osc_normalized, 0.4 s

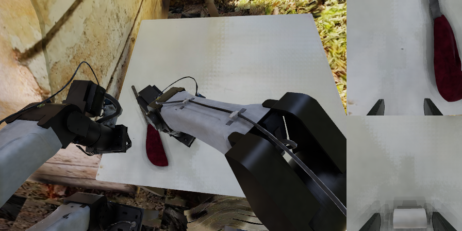R 289 43 21, 30 -16 -94, -47 -88 -1, 60. L 194 221 78, 18 -11 -98, 17 -98 14, 46. Camera 59 -5 550, 46 17 -87, 18 -98 -9

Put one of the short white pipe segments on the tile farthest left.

[0.000, 0.002, -0.001, 0.005, -0.009, 0.000, 1.00, 0.000, 0.000, 0.000, 0.000, 0.000, 0.000, 0.00]
